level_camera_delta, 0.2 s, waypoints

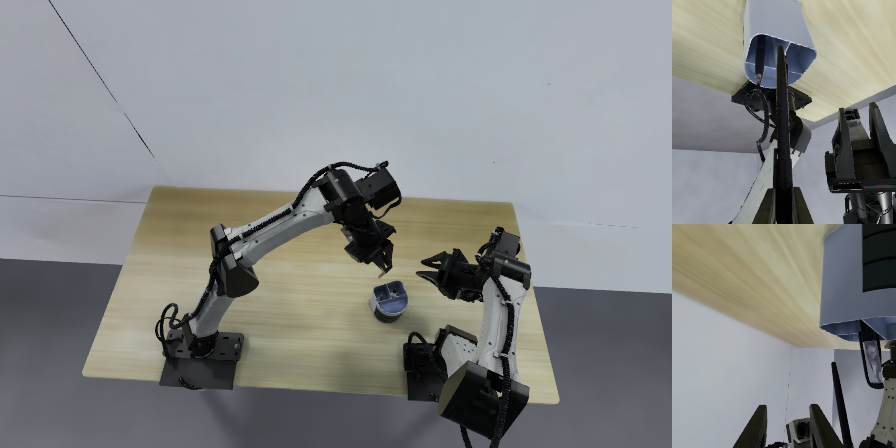R 220 803 342, -67 62 41, -46 9 -88, 28. L 116 730 317, 48 79 -39, 75 -14 65, 11. Camera 979, 1 86 50, 100 -1 0

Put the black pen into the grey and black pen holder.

R500500500500500500499 L507499497483492501489
